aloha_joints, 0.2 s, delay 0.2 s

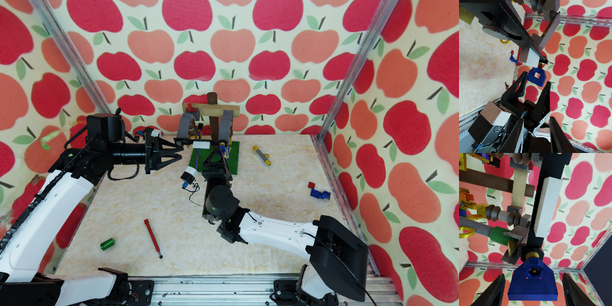R joints 62 92 57 52 65 -118, 324 -26 329, 99 -8 12, -10 23 97, 63. L joints -13 79 85 -41 55 -68, 302 97 372, 29 -90 -33, 22 -27 94, 29. Camera -59 -56 798, 65 0 -76, 0 -100 0
[-0.227, 1.377, 1.491, -0.724, 0.954, -1.192, 0.30, 1.074, 1.600, 0.986, 0.903, 1.131, -2.053, 0.66]

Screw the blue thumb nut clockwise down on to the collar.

[-0.227, 1.377, 1.491, -0.724, 0.954, -1.192, 0.30, 1.075, 1.601, 0.985, 0.906, 1.132, -2.044, 0.22]
